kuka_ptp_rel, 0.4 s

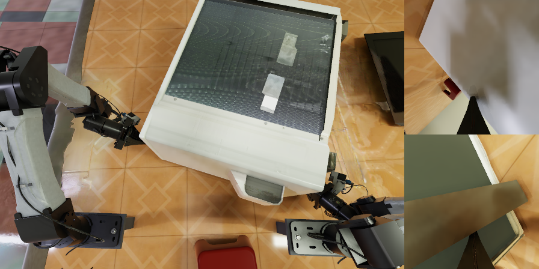R joints -70 165 37 12 -58 -29, 166 -352 144, 71 52 -48, -41 -26 -88, 0. L joints 10 148 70 -45 54 4, 277 219 219, -18 -85 -49, 48 -51 71, 0. Camera 54 0 887, 36 2 -93, 3 -100 -1

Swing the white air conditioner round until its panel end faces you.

R: PTP_REL {A1 -0.04, A2 1.26, A3 -1.47, A4 0.46, A5 4.78, A6 1.00}
L: PTP_REL {A1 4.44, A2 1.58, A3 1.99, A4 -2.33, A5 -5.65, A6 1.80}
